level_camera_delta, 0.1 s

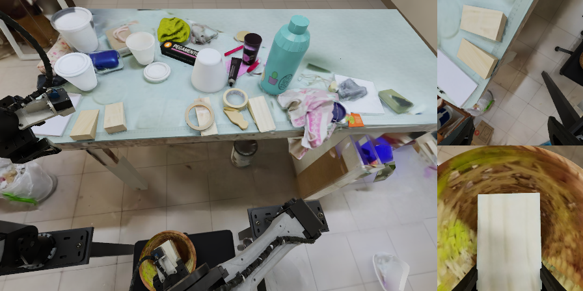R -119 820 -53, -25 87 42, 85 -2 53, 57. L -358 409 222, 5 95 30, 59 22 -78, 76. Camera 580, 5 89 46, 100 -6 0

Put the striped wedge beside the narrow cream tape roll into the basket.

R498508502500501501485 L497493501503499501501
